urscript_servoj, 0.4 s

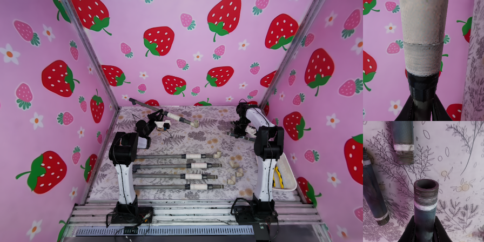R joints 0 129 111 -72 -1 105, 440 -308 48, 1 2 -100, -96 29 0, 21. L joints -5 124 60 73 28 77, 543 180 175, 83 -54 13, 2 -20 -98, 22. Camera -133 45 894, 64 1 -77, -1 -100 -2
servoj([-0.0067, 2.2593, 1.9291, -1.2548, -0.0114, 1.8408]) # right
rq_move(198) # right
servoj([-0.0863, 2.1560, 1.0535, 1.2802, 0.4945, 1.3413]) # left
rq_move(196) # left

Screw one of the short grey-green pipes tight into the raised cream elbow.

servoj([-0.0190, 2.2259, 1.8898, -1.2206, -0.0434, 1.7751]) # right
rq_move(255) # right
rq_move(255) # left
